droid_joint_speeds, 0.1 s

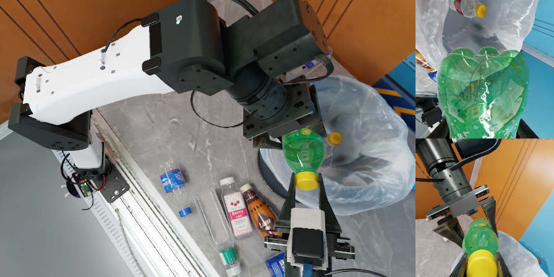R joints 39 60 52 11 -7 -19, 284 -47 379, 70 72 4, 67 -67 34, 30. L joints -34 105 128 -69 21 -95, 342 3 346, 33 -66 -68, 67 -34 66, 58. Camera 148 -1 747, 18 23 -96, 77 -63 0

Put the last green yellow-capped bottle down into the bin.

[0.02, -0.01, -0.02, 0.02, 0.01, -0.01, 0.74, 0.00, 0.00, -0.01, -0.01, 0.00, 0.00, 0.40]
